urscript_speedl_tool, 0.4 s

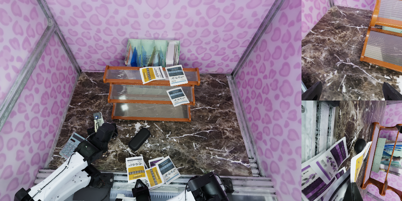R -60 862 87, -24 56 79, -13 -83 55, 1. L -254 823 353, -20 58 79, 97 -1 24, 90. Camera 973, -1 85 53, 100 1 0

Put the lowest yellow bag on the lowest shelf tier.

speedl(in_tool([0.001, 0.005, -0.005, 0.00, -0.02, -0.01]), a=5) # right
rq_move(255) # right
speedl(in_tool([0.000, 0.000, 0.000, 0.00, 0.00, 0.00]), a=5) # left
rq_move(0) # left
